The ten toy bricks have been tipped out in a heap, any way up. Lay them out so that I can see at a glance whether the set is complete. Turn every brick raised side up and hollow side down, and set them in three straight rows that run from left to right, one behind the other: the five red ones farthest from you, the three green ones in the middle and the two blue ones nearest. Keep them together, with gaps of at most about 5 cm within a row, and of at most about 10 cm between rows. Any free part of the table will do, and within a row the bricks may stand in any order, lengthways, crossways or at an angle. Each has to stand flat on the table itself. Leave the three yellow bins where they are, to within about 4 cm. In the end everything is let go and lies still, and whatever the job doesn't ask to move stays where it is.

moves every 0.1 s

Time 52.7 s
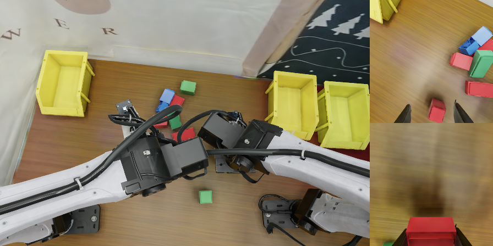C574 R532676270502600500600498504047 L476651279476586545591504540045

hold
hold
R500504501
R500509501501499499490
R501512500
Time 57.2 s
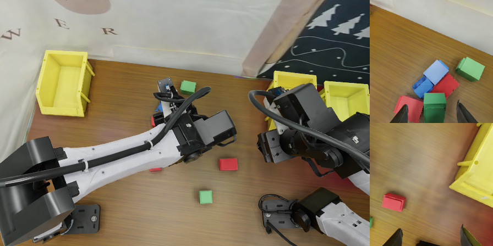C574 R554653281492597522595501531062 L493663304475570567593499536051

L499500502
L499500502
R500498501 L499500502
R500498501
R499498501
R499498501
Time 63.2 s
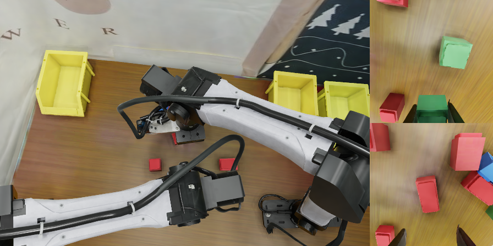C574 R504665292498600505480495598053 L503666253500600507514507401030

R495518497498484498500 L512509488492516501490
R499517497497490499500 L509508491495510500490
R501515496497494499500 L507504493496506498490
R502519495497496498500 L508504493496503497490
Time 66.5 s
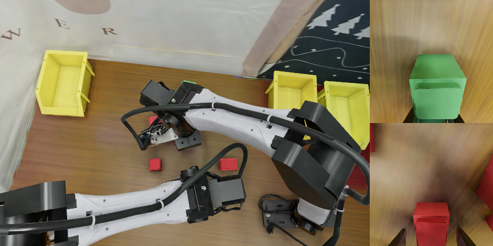C574 R503681291500600501469499595051 L506679249499600501503501400031

R499501500500500500492 L499502500499500500514
R500501500500500500460 L502498501500500499512
R499501500500500500460 L504494502500500498500
R497497501501500501469 L507481503501500496500
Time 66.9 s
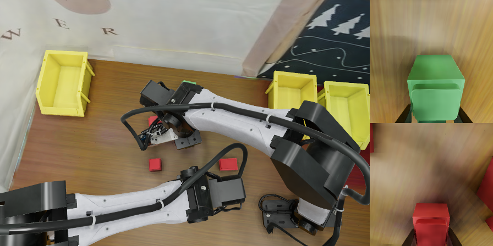C574 R503681291500600501469499595032 L506679249499600500503500400043

R496493502502500502469 L510467503501500495500
R493479504503500504469 L508454506501500494500
R491465506503500505490 L507446508502499491500
R495453507504501505490 L494450513502499489500
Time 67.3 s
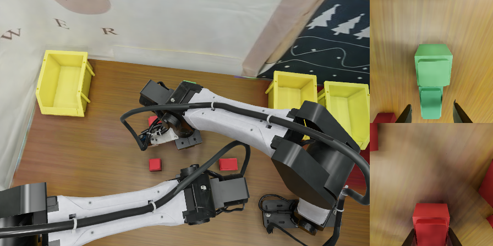C574 R503679291502600500469500595032 L505670249500600500503500400043

R497444511505503507490 L482459516502499489500
R509448508505503507490 L469469519502499490500
R520456504505503506490 L461478519502500491500
R532465501503504504490 L459482518502501490500
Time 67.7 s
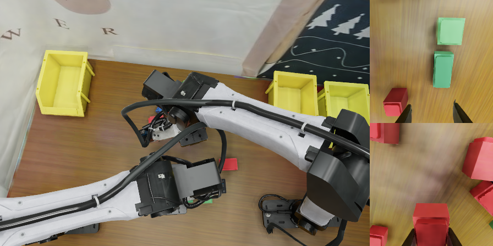C574 R506667291498600503470497595032 L495662254509600502506501400043

R541475496502504502490 L463483519503501487500
R542480494501505501490 L464483520504501485500
R542481493501505501490 L464484520504502483500
R542482491501506501490 L464486520504502482500
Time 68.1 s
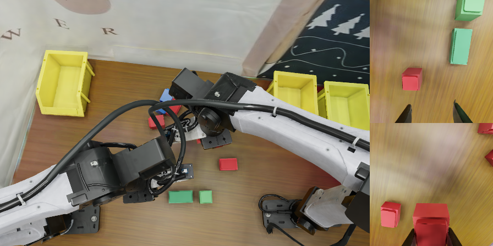C574 R520663288498600503475497597032 L481658261524597506511503401043

R542483488501506501490 L465487520505503482500
R529486491501505501490 L478490512504505487500
R519488484501505501490 L480490513504506487500
R515490476500505500490 L477491517504505485500
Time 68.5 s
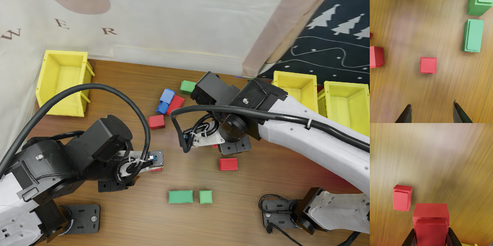C574 R529661283499600502479498598032 L471656267537592509514504401043

R513491479500505500490 L481492513504504487500
R493492483501506502490 L485495514504506486500
R478494485501508502490 L483501518502506485500
R467496484501509502490 L485502527502505483500
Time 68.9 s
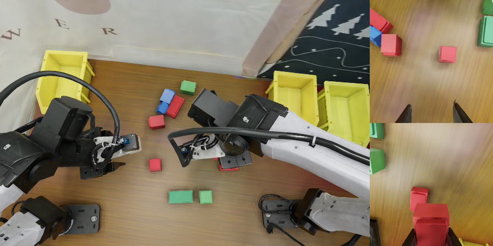C574 R527661276500600501480499598032 L463656275548587512519503402043

R461497488501511502490 L494500530503507481500
R456496494502512504490 L509498532503507479500
R453495497502513505490 L518497531503505477500
R453496499502512505490 L528497526503504477500
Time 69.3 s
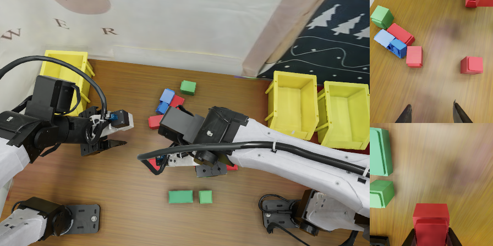C574 R515663272501600501487499599032 L464658288564575514517504402043

R453497499502511505490 L532498521501503478500
R460499499502510504490 L532500515498502481500
R467500498501508504490 L530502512496501483500
R476503498501507503490 L526504508496500485500
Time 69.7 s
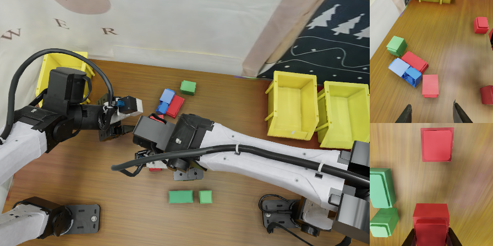C574 R505666270501600501492499600032 L473659297577562517517506402043

R480505498501505502490 L523506506495499487500
R487508500501504501490 L518508503494499490500
R491510502501503501490 L515509503495500492500
R493509503501502502490 L509511500496500495500
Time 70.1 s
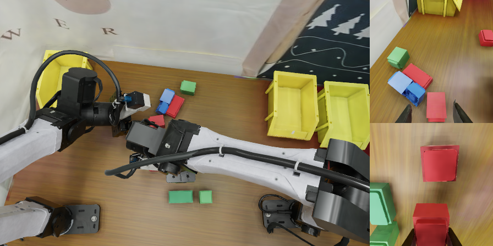C574 R501671269501600501495499600032 L480663301583553518518504402043

R497509502 L505512498497500496500
R500507501 L502508496497501498500
R501506501 L500507496
R500506501 L500506496
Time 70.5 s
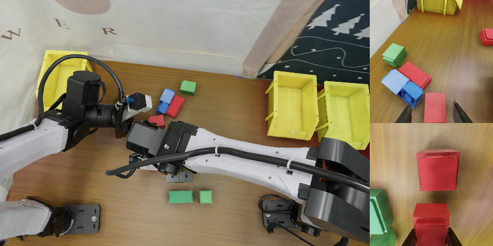C574 R500673269500600501495499600032 L480667301584552517519501402043

R500505501 L500506496
R500503501 L500506496
L500505497
L500504497
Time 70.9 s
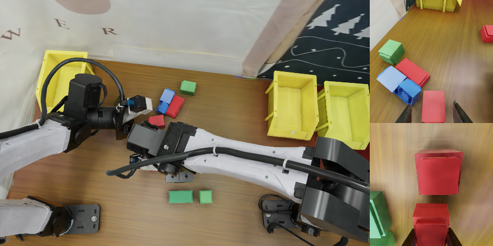C574 R500675269500600501495499600032 L480669300584552516519501402043

L500501497
L500499498
L501498498
L501498498
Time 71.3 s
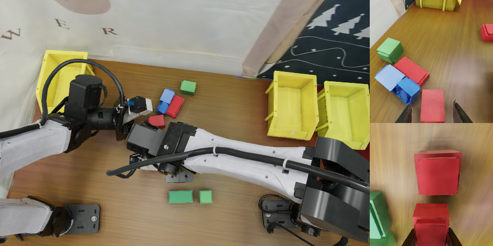C574 R500675269500600501495499600032 L480670300584552516518501402043

R500501501 L501500499
R500504501 L500503499
R501504501 L500503499
R502503500 L500502498
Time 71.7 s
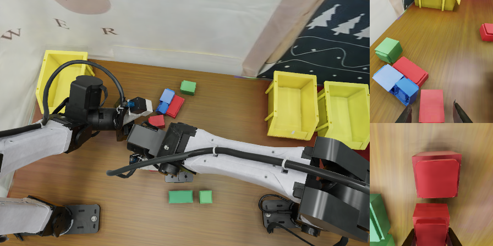C574 R500675269500600501496499600032 L480671300584551516518501402043

L500500500
hold
hold
R501505501501500500490 L500504501501500499500
R502510502502501500490 L500509501
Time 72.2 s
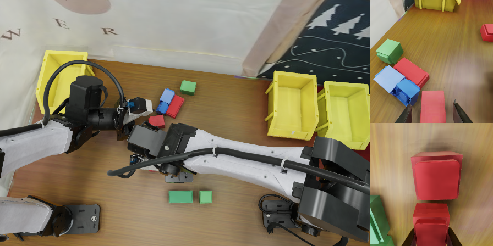C574 R500676269499600501496499600032 L481671300585550516518502402043

R502512501 L499516499
R502512501 L499518499
R502508501 L499517499
R502505501 L499514499
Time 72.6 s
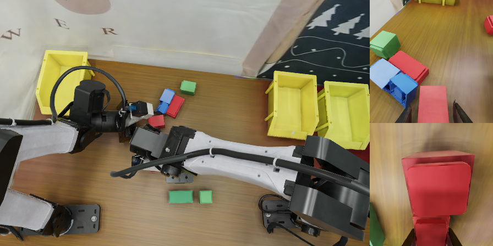C574 R500680269499600501497499600032 L481677300585550516518502402043

R501502501501499500514 L499510499
R500502501501499500514 L499506500
R499497502501500500512 L499503500
R496493503502500501500 L499502500
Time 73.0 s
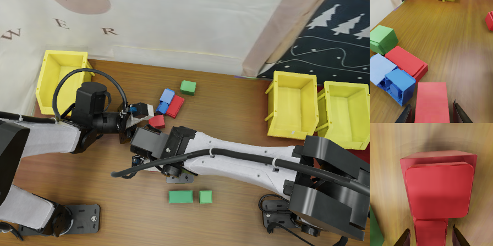C574 R500680269499600501497499600044 L481679300585550516517502402043

R493479504502500503500 L499502500500499500460
R490465505503500505500 L499502500500499500460
R489452505502500507500 L500498503501499500470
R489443506501501509500 L501495506501499499469
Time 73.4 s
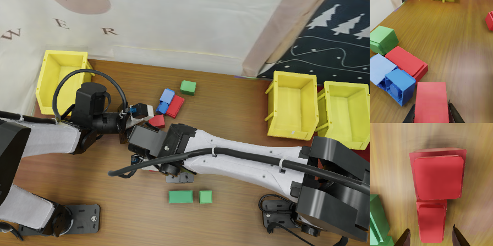C574 R501675269500600501497499600044 L481679300585550516518502402031

R495442512501501510500 L502482509503499499469
R500446518502500511500 L503469513505499498490
R511458526502500511500 L502465515505497501490
R517466529502499511500 L501464519505494503490
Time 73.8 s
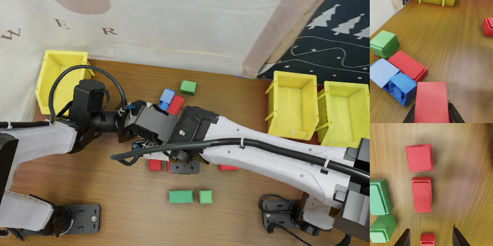C574 R502664273494600501500499600044 L480675299585551516518500402031

R519470530502499513500 L499469515500490507490
R522474529502499513500 L498472510496487509490
R518475531503499515500 L497472507494485511490
R515476533503499517500 L496473507492483511490
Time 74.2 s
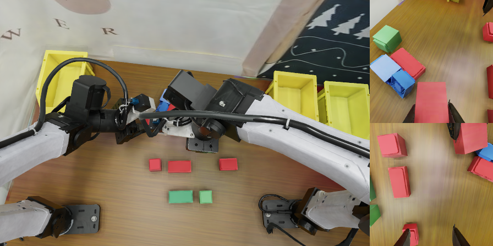C574 R510657286480598504506497600044 L480669297576562516528491404031

R513478534503499518500 L495475506492482512490
R511480535503499519500 L494476505491481512490
R507488534501499518500 L493477504491481512490
R504495534500498517500 L493477504492480512490
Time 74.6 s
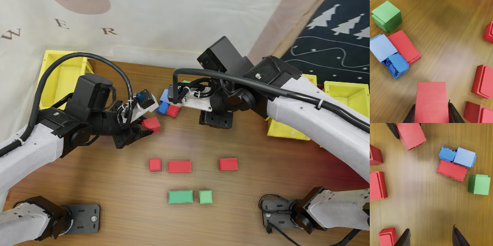C574 R514654300463593509512495599044 L478665293563576514543480412031

R499498534500498517500 L493478503492480512490
R495502534500499517500 L493478502491480512490
R491505532499500517500 L492480502491480512490
R490506530498501518500 L492481502491481512490
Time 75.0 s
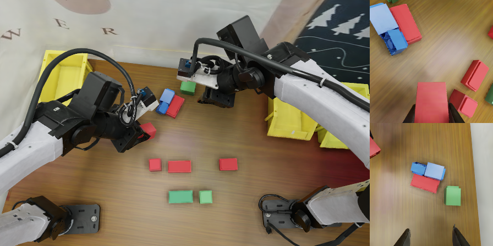C574 R512655314448584514517494598044 L475663288549587508560474425031

R489508526497501517500 L492483500491481513490
R489510523497501515500 L493485500490481513490
R488512517497501513500 L493488499489481513490
R489513514497501511500 L493490498489481513490
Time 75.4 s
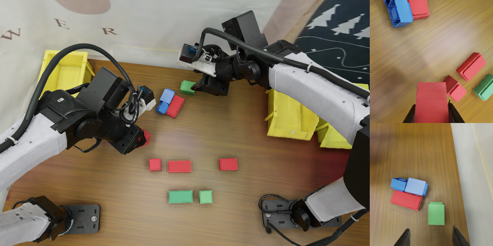C574 R508660324436575516519496598044 L473660284534594499575472441031

R493515510497501508500 L493491497489482514490
R495516508498501506500 L493492496489482514490
R498516503498501504500 L493493496489482514490
R499516499 L493494495489482514490
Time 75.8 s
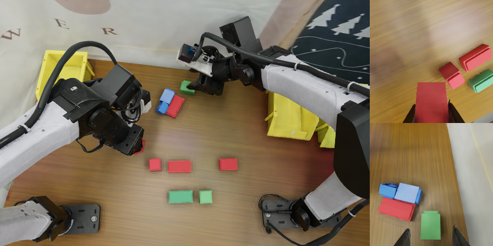C574 R506665327432571516520497598044 L471660280522597488586475456031

R501514498 L495494494488483513490
R501513499 L496494492488483513490
R501511499 L497494491487483512490
R501510499 L499495490487483512490
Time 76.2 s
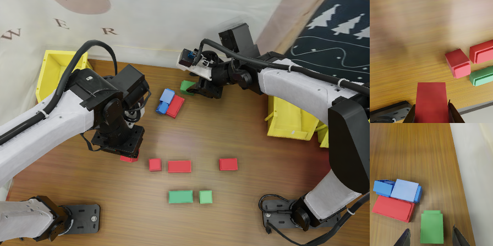C574 R506670326432571516521498598044 L468660274509595470596484478031

R501506499 L499498491486483512490
R501503499 L499500491486483512490
L497506491487485511490
L496510491489487510490
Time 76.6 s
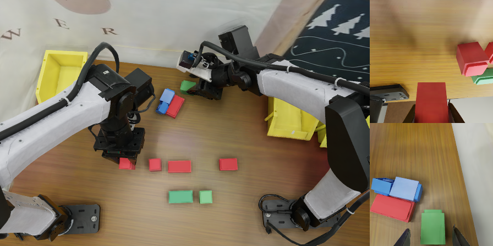C574 R506671326432571516521498598044 L467662270502589455600495494031

L497507495493491507490
L497508497495494505490
L497510499497496504490
L497508499498498503490
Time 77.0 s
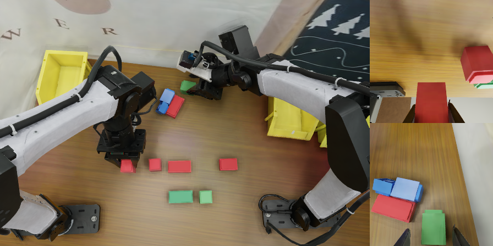C574 R506671326431571515521499598044 L467665268501587450600499500031

L497509500500498502490
L498509501
L497508501
L497508501
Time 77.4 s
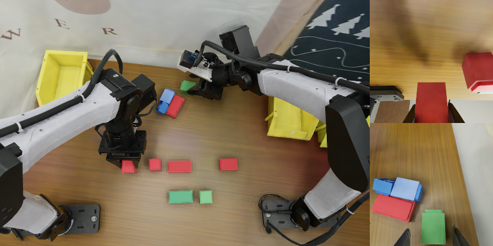C574 R506671326431571515521499598044 L467667268501587450600499500031

L497509501
L497507501
L497504501
L497502501
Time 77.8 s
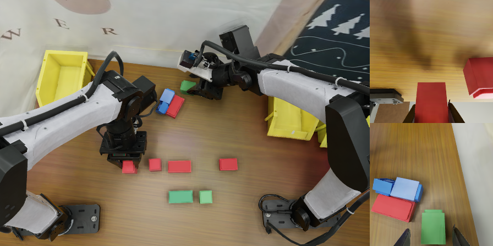C574 R506671326431571515521499598044 L467669268501587450600499501031

L497502501
L497501501
R500502501 L497503501
R500504501 L497506501
R500504500 L497505501
R501503499 L497503501
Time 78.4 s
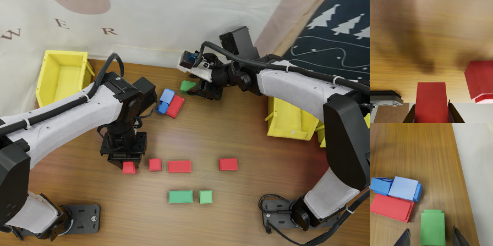C574 R506672326431571515521499598044 L467670268501587450600499501031

L498501502
L498501502
L498501502
L498501502
L498501502
L498500502
L498500502
hold
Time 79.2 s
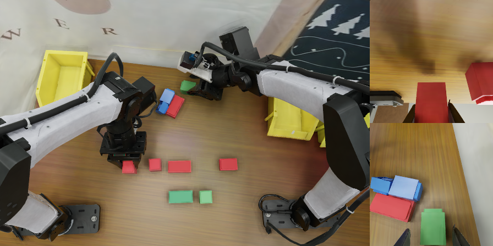C574 R506672326431571515521499598044 L467671268501587450600500501031

hold
hold
hold
hold
R499506501501499499500 L501505502499503501490
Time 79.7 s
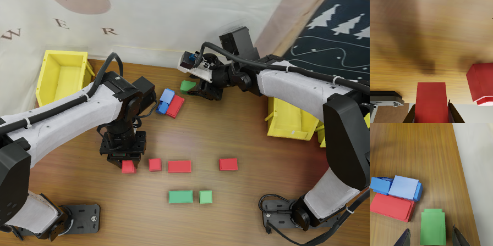C574 R506672326431571515521499598044 L466671269500587450600500501031

R499513502 L501510503498506501490
R499518502 L501512504499504501490
R501520500 L503510505501503499490
R501515499 L504505504
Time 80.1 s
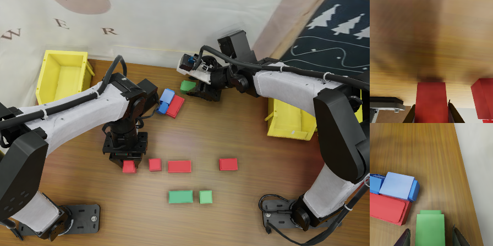C574 R506676327431571515521499598044 L466675269497586449600503499031

R501510499 L502503501
R500506500 L502502500500502499515
R500504500 L501501500500502499515
R500503500501499499460 L502498501501502499513
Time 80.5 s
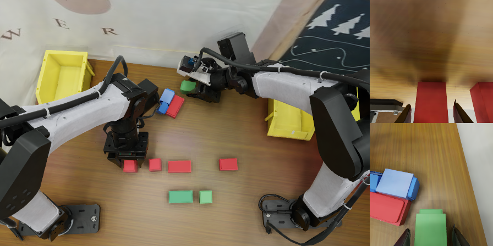C574 R506678326431571515521499598038 L466676270497586449600503499044

R500503500501499499460 L504495503502502498500
R500500501502499499470 L506483506504501497500
R499496502503499500470 L508471508505501496500
R499483503503499500470 L507461507506502493500
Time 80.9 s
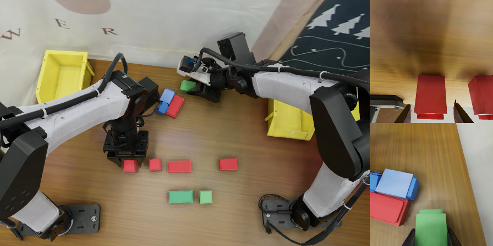C574 R506678327431571515520499598031 L467672270497586449600503499045

R498470504504500501490 L507457506506502491500
R495458499504499501490 L507457507507500487500
R491447496506498503490 L509458510508498482500
R489446488506497505490 L510461508508496478500
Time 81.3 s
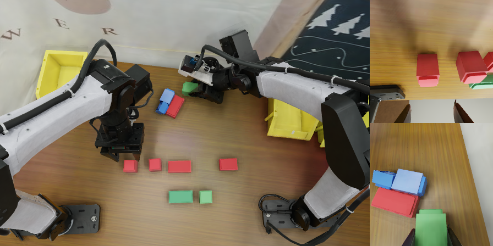C574 R507673324432572513520501598031 L467662272507589455600493502045

R490451480505498506490 L511464506507495475500
R490457471503497508490 L513464506507495473508
R491464465500497510490 L515464506506495472508
R491467463498496512490 L518463506506495472500
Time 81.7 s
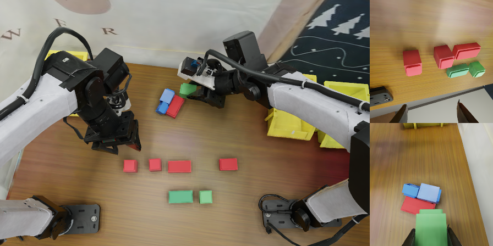C574 R505662316427567514518499598031 L469652276531588464595470509052

R490467462498496513490 L519463507506495471500
R491468460497495514490 L520463507506495471500
R491469459496495515490 L521463507506494471500
R491472461496495515490 L522464505506494471500
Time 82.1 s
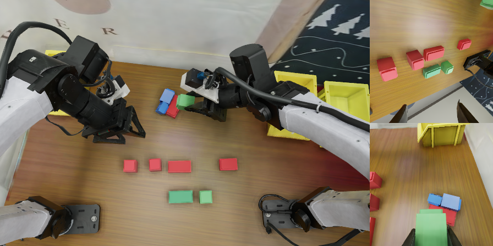C574 R503655305418556511514502599031 L473644282556579475583446512052

R492474462495495515490 L521465503506494471500
R493476465494495515490 L522468501504494471500
R494478467494494514490 L523470499502495471500
R494480469494494514490 L524477494499496474500
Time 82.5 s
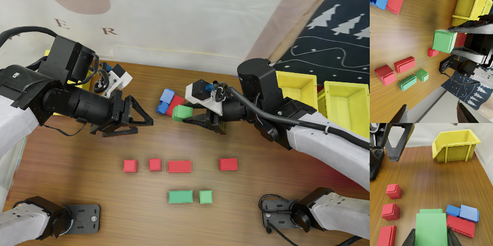C574 R502651296410544506510507599031 L480638287577563488564424510052

R495481471494494513490 L523483490496498477500
R496484473494495512490 L519493488494499484500
R497486477494495510490 L515499488493500490500
R497489482494496506490 L510499488493501495500
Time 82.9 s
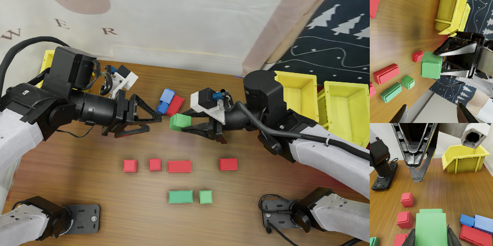C574 R501648290406533501505512599031 L484638287585552492552416514052

R498491485495497505490 L509499490496501497500
R498491487497498505490 L509500492498502497500
R498492488498498504490 L508501491498502498500
R498493488498498503490 L508503492498502499500
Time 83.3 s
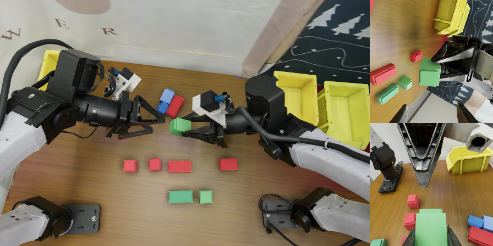C574 R501648288405530499504515599031 L486639287586551491551416516052

R498492489498499503490 L508504494
R498492490 L507504494
R498492493 L505503494
R498492495 L503501493
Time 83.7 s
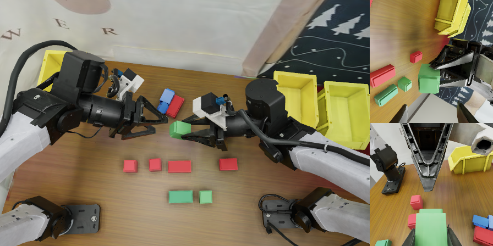C574 R501648286404529498504518598031 L487640287586550491551416517052

R498492496 L503500494
R498492496 L503500493
R498492495 L505501493
R499493497 L506502494
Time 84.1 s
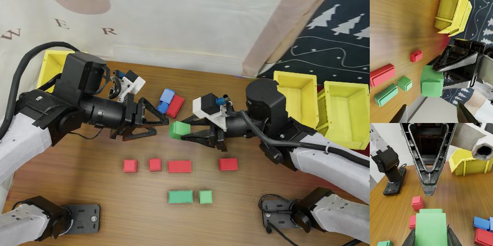C574 R500647286404528498503518598031 L488641286586550490551416516052

R499496498 L505501496
L502500497
L501500498
L501500498
